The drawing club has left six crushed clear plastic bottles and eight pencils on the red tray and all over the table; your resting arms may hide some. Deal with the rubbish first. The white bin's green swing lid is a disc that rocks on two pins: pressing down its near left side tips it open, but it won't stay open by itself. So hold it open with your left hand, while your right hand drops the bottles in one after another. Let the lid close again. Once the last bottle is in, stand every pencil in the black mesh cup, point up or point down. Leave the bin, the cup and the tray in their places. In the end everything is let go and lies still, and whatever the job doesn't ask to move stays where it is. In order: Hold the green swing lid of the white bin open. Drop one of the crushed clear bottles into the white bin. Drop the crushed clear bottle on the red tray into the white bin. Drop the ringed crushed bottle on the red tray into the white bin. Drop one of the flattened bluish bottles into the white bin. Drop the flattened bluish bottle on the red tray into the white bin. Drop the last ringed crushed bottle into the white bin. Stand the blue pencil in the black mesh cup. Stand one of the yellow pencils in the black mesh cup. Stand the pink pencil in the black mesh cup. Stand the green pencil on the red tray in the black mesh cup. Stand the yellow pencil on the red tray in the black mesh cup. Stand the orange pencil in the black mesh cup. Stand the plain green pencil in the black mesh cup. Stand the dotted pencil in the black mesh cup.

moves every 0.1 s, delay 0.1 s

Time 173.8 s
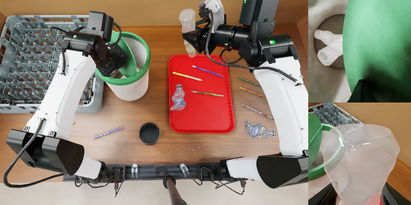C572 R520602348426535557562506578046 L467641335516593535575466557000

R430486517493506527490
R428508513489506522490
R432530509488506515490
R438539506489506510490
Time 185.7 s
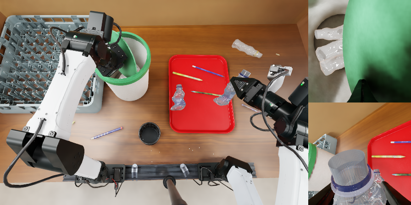C572 R561623312454544577574567506047 L467641335516592535575466557000

R432468535515481501490
R432469536516483499490
R433465536519483497490
R433468537519485497490
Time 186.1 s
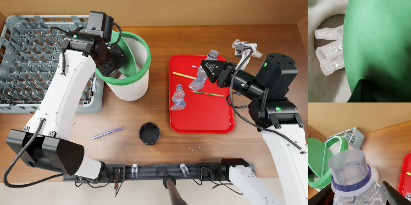C572 R533616326433529568567563540047 L467641335516592535575466557000

R432472538518485496490
R432474538518486496490
R431474539518487496490
R431476538518488497490
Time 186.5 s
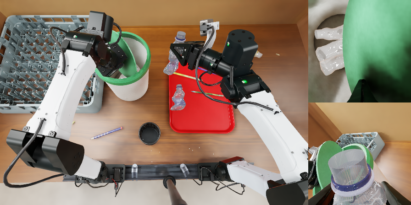C572 R509612339422522559560554559047 L467641335516592535575466557000

R430477538517489498490
R434481537516490498490
R437483535515491499490
R449492524513494499490
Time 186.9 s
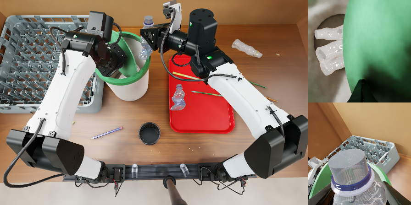C572 R486611352416517551553545572047 L467641335516592535575466557000

R459500514511495500490
R475504503508497500490
R485505498507498500490
R498495496505500501490
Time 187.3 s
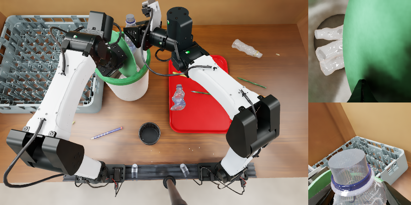C572 R476615355414514548550541577047 L467641335516592535575466557000

R506493494
R506491495501500500520
R505485495502500501520
R503483494503499501517
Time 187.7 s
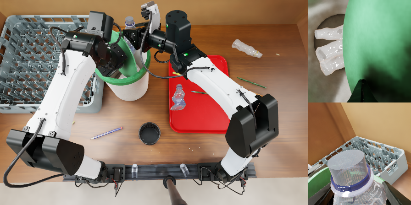C572 R476617354414514548550540577056 L467641335516592535575466557000

R503483494503499501500
R503483494503499501500
R503483494503499501500
R503483494503499501500
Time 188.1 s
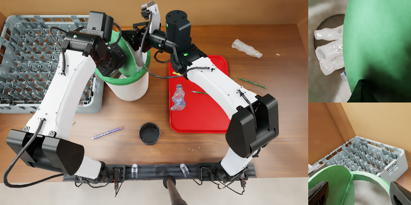C572 R476617354414514548550540577065 L467641335516592535575466557000

R502486496503500501500
R501492498
hold
hold
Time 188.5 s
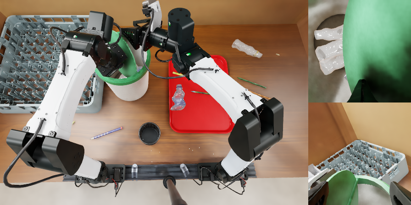C572 R476612353414512549549539578065 L467641335516592535575466557000

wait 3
R516494495501500500500
R532487489503500501500
R553491492502500500522
R565495497501500499522
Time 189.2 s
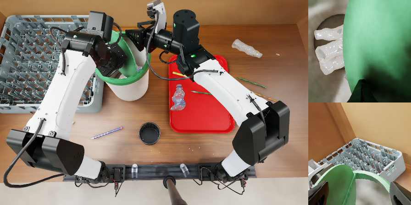C572 R485611351415512550551538577076 L467641335516592535575466557000

R565514503495501496510
R561534506488501493500
R555551498479505489500
R552559489474509486500
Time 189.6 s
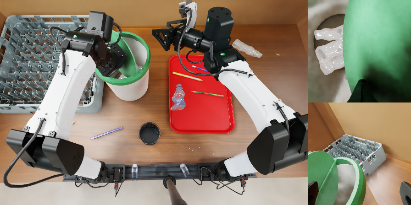C572 R506617354419523554558543570086 L467641335516592535575466557000

R545559478472512483500
R542556474471514481500
R534569471466516478500
R529584471461517476500
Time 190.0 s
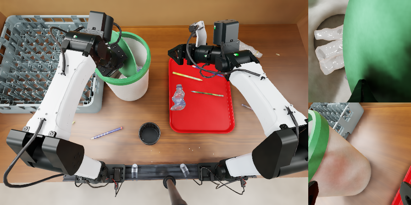C572 R520639344432558545574553543086 L467641335516592535575466557000

R527582470461518475500
R526580468461518475500
R522564473468517478500
R520550479475516480500
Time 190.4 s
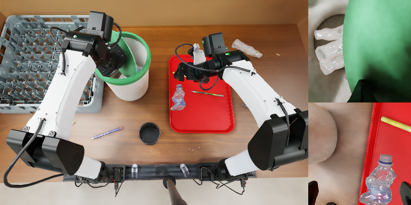C572 R530663330457588520590542508086 L467641335516592535575466557000

R516533487483513485500
R514521492489510489500
R509512499494507494500
R504509501496505496500
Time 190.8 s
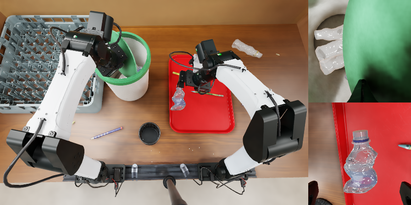C572 R535672323472596508596529493086 L467641335516592535575466557000

R502508502497504498500
R501508502497503498500
R501508501497502498500
R501508501497502498500
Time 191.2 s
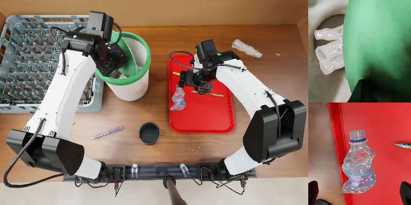C572 R535672323473596508596527491086 L467641335516592535575466557000

R500507502497502499500
R499504503
R499500503
R499498502
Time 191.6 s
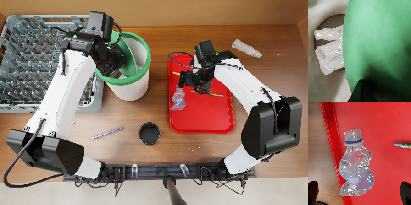C572 R536675324475597505596526488086 L467641335516592535575466557000

R499498501
hold
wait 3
R496515499
R492530498498500500500
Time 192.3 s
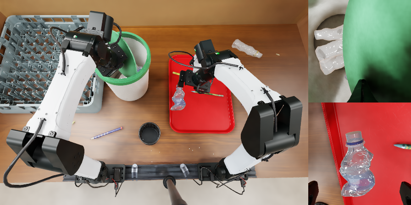C572 R535674324474596506596526488086 L467641335516592535575466557000

R489545495496500499500
R490555487493500499500
R493548487494500499500
R496537487495500499500
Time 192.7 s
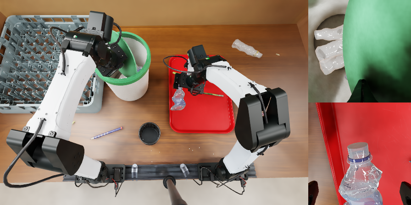C572 R531685326474596506596527489086 L467641335516592535575466557000

R499522491
R501513494499500500500
R502509494
R503508492
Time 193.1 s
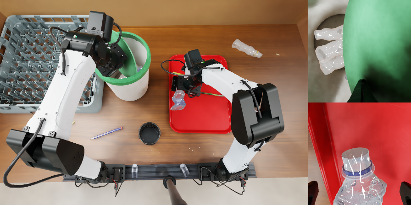C572 R530690326474596506596527489086 L467641335516592535575466557000

R503508490
R503507491
R503507492
R503507492
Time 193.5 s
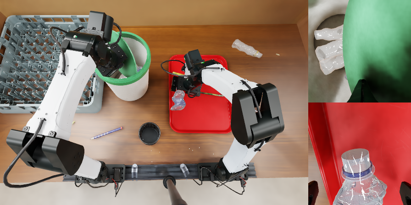C572 R530691326474596506596527489086 L467641335516592535575466557000

R502504494
R501501497
hold
hold
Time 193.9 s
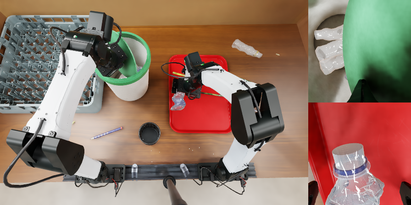C572 R531692324474597504596526488086 L467641335516592535575466557000

hold
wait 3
R500499500500500500460
R500500500500500500460
R500500500500500500460
